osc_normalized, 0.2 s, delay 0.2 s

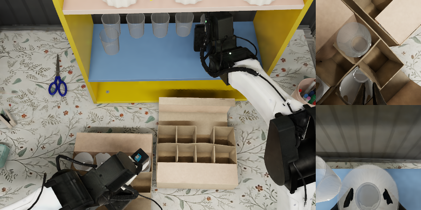R 605 -161 175, 86 1 -51, 1 -100 0, 45. L 173 74 78, 27 -29 -92, -73 -68 0, 10. Camera 2 -8 869, 46 0 -89, -1 -100 0

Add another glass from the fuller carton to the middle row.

[0.000, -0.002, -0.002, 0.000, 0.000, 0.000, 0.16, 0.000, 0.000, 0.004, 0.000, 0.000, 0.000, 0.78]
